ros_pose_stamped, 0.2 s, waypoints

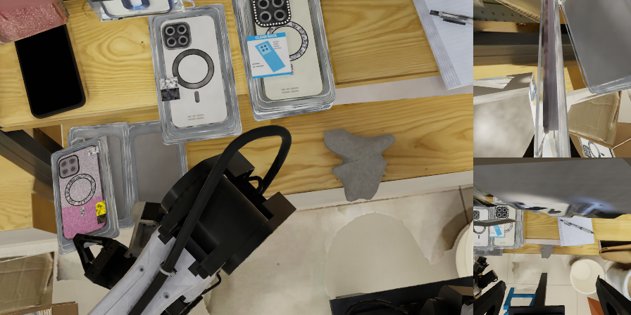R 272 -282 311, 47 -2 -88, -1 -100 2, 92. L 195 222 -167, 65 67 -35, -25 -25 -94, 14. Camera 94 -3 698, 22 -4 -97, -17 -99 0
right_pose: {position: {x: 0.2717, y: -0.2817, z: 0.3105}, orientation: {x: 0.970, y: 0.000, z: 0.244, w: 0.012}}
right_gripper: {position: 0.0918}
left_pose: {position: {x: 0.1955, y: 0.2225, z: -0.1671}, orientation: {x: -0.762, y: 0.309, z: -0.213, w: 0.528}}
left_gripper: {position: 0.0140}

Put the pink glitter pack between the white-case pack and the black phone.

right_pose: {position: {x: 0.2718, y: -0.2816, z: 0.3107}, orientation: {x: 0.970, y: 0.000, z: 0.245, w: 0.012}}
left_pose: {position: {x: 0.1971, y: 0.2226, z: -0.1583}, orientation: {x: -0.756, y: 0.315, z: -0.214, w: 0.533}}
left_gripper: {position: 0.0000}
